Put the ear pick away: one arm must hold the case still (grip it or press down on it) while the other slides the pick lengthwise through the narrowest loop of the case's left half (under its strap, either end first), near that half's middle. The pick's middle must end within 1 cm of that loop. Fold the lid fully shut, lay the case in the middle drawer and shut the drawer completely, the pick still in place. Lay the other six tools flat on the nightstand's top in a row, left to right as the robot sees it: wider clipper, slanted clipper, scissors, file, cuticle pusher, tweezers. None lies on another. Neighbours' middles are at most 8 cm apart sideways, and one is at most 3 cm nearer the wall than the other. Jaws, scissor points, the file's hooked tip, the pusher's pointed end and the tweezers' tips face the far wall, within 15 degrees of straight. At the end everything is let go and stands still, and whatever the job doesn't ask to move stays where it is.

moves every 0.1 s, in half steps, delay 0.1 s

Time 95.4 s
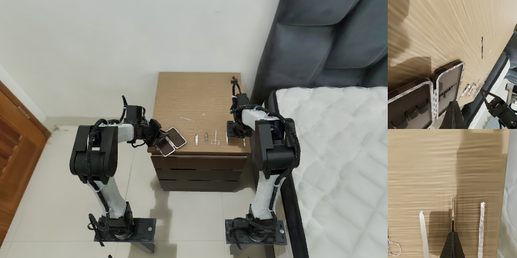C556 R548718386501598521599501488001 L475714386563568538547428550000

R503434503508500500500
R502436506510500499500
R500438508510500499500
R474424505508488500500
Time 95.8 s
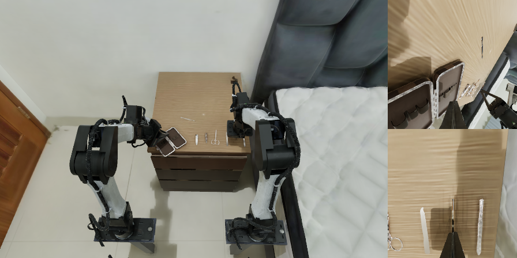C556 R548718385501598519599501488001 L475714386563568538547428550000

R448410500504478501500
R452418499504478501500
R436434487500470500500
R430452474494466500500
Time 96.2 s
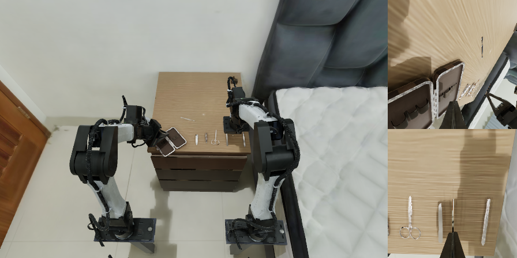C556 R543711386500598520600501495001 L475714386563568538547428550000

R432458474492468500500
R423460476492464500500 L501508502
R418470476490462501500 L504516505
R426480473488464501500 L504518507
